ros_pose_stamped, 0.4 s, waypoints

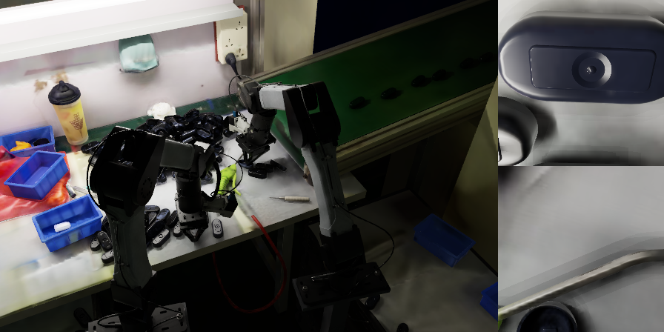R 455 -127 25, 14 20 -97, 43 -90 -12, 17. L 236 76 15, 0 2 -100, -100 1 0, 56. Camera -576 127 935, 73 -18 -66, -24 -97 0
right_pose: {position: {x: 0.4549, y: -0.1265, z: 0.0247}, orientation: {x: -0.969, y: -0.214, z: -0.089, w: 0.081}}
right_gripper: {position: 0.0170}
left_pose: {position: {x: 0.2364, y: 0.0762, z: 0.0149}, orientation: {x: -0.703, y: 0.711, z: 0.007, w: 0.006}}
left_gripper: {position: 0.0562}

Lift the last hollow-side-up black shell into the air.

right_pose: {position: {x: 0.4563, y: -0.1240, z: 0.0224}, orientation: {x: -0.970, y: -0.209, z: -0.091, w: 0.085}}
right_gripper: {position: 0.0165}
left_pose: {position: {x: 0.2353, y: 0.0763, z: 0.0138}, orientation: {x: -0.705, y: 0.709, z: 0.008, w: 0.002}}
left_gripper: {position: 0.0523}
